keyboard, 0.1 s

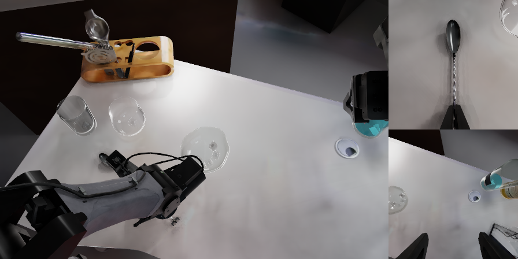R 268 411 266, 0 89 45, 100 0 0, 64. L -172 698 226, -50 75 44, 66 0 75, 4. Camera 718, -3 88 48, 100 4 0

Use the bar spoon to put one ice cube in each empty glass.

L> x4
